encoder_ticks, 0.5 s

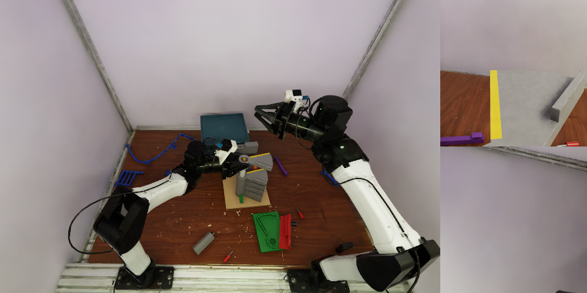R joints 17 80 92 -16 -41 75, 361 -73 474, 52 85 -5, 15 -15 -98, 20. L joints -32 97 61 32 48 2, 338 -44 260, 19 -98 -6, -98 -19 4, 42. Camera -110 35 874, 64 1 -77, 2 -100 0
2239,2956,3093,1862,1584,2900,20,1679,3153,2739,2413,2595,2065,42

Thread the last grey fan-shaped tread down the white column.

2239,2956,3093,1862,1584,2900,20,1679,3196,2688,2469,2597,2065,0
